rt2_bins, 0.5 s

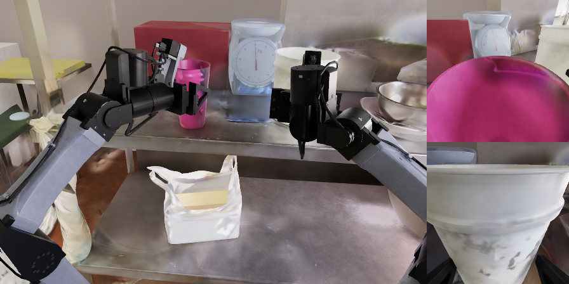R 298 -134 533, 99 -14 -7, -14 -99 0, 92. L 294 121 546, 84 -54 -7, -54 -84 0, 78. Camera -393 10 767, 88 8 -46, 9 -100 2

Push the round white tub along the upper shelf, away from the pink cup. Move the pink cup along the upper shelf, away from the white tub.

0 170 104 128 128 129 115 0 128 128 132 127 126 128 86
